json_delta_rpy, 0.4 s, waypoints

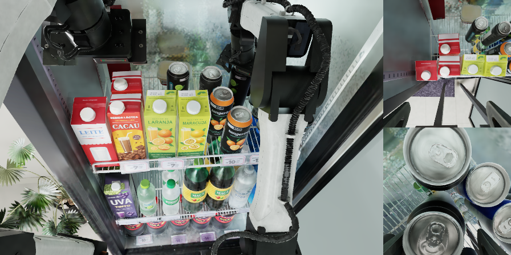R 489 -229 140, 24 -26 -94, -64 -77 5, 85. L 274 101 370, 50 -1 -87, -1 -100 1, 94. Camera -97 17 654, 61 -11 -79, -10 -99 6

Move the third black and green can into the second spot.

{"right": {"position": {"x": 12.4, "y": -0.1, "z": 6.5}, "rotation": {"roll": -0.3, "pitch": -3.6, "yaw": 0.4}, "grip": 0.91}, "left": {"position": {"x": -0.1, "y": 0.1, "z": 0.0}}}
